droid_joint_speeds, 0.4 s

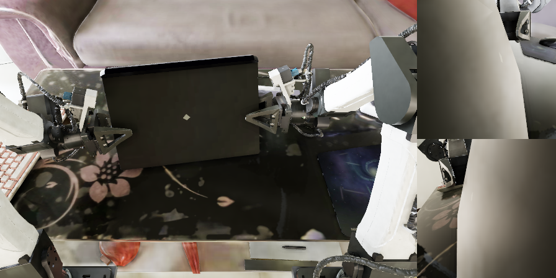R joints 0 121 62 1 -89 -40, 373 -111 100, 1 100 -1, 95 -1 -31, 51. L joints 14 109 40 15 89 42, 328 189 99, 25 -97 -1, -95 -25 21, 50. Camera -81 -12 562, 62 1 -78, 0 -100 -1

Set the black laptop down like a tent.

[-0.26, -0.22, 0.12, -0.40, 0.13, -0.10, 0.45, 0.34, -0.34, 0.06, -0.48, -0.13, 0.13, 0.45]
